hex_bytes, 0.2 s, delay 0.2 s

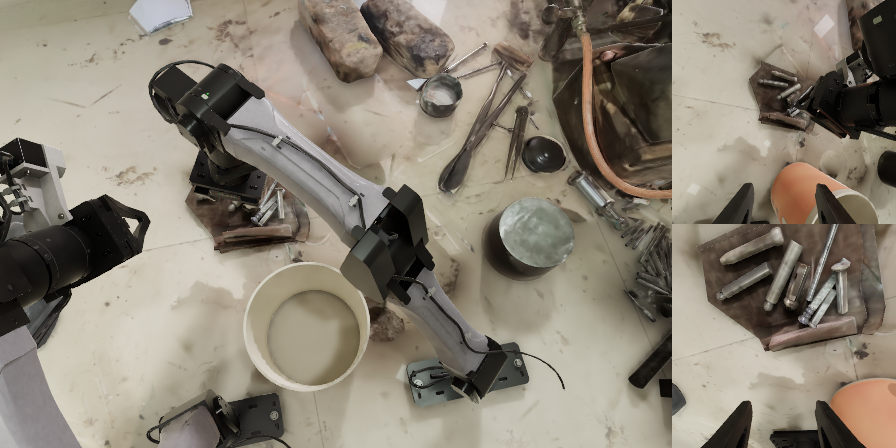R -165 636 271, -17 98 -6, 97 16 -17, 46. L -247 469 161, 13 82 55, 88 -36 33, 45. Camera 787, 0 94 33, 100 0 0

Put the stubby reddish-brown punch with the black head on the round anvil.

81F8108BD7C07F37F17EB8126CD8238797C187F7F8
